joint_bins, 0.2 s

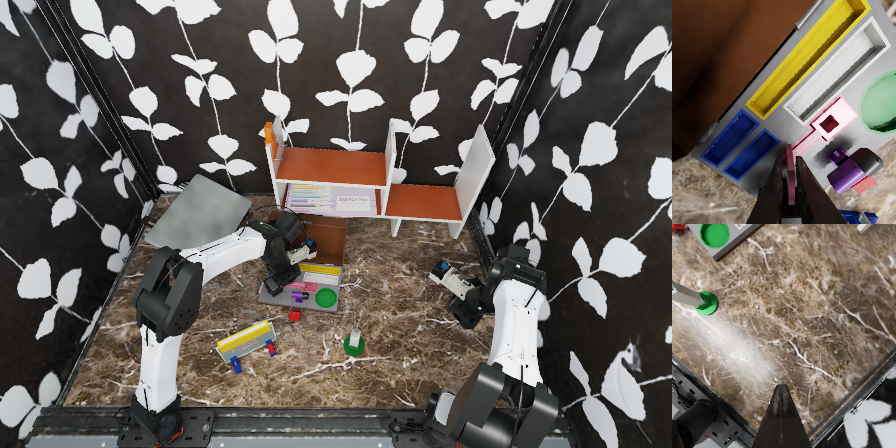R joints -27 72 62 -72 -24 -71, 228 -343 153, 29 29 -91, 71 -70 0, 0. L joints -32 120 92 -51 4 20, 370 59 41, 12 -17 -98, -79 -61 1, 15. Camera -131 -64 882, 65 -1 -76, 0 -100 2

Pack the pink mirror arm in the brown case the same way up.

128 128 128 128 128 128 0 128 128 128 127 128 128 54
